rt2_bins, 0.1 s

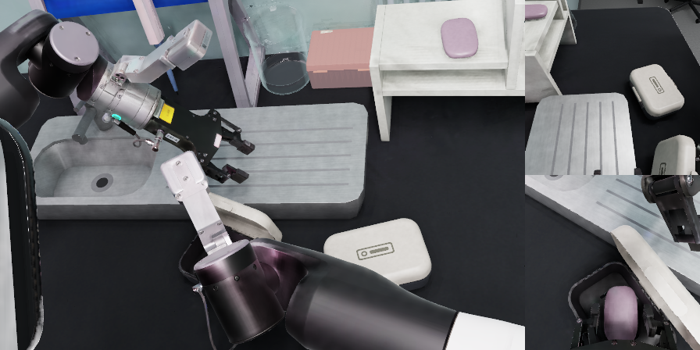R 394 93 38, 55 37 -74, 56 -83 1, 53. L 503 82 112, 1 -67 -74, -100 -2 0, 41. Camera -5 -189 760, 57 28 -77, 18 -96 -22

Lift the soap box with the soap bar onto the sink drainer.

0 122 124 142 128 128 128 58 121 130 128 128 128 126 108
